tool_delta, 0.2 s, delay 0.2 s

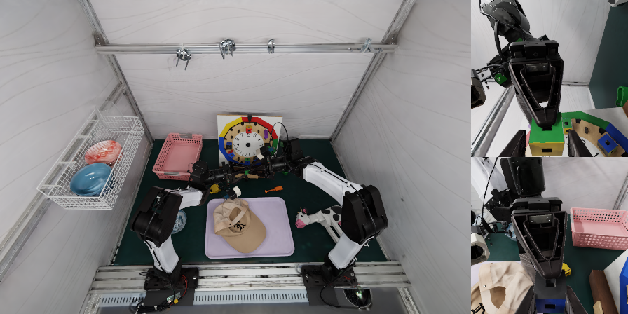R 65 640 469, -96 26 -2, -2 -1 100, 25. L 41 644 466, 98 -8 20, 8 100 1, 35. Camera 881, 0 77 64, 100 0 0

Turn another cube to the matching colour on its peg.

R500500500500500500490 L500500500500500500482
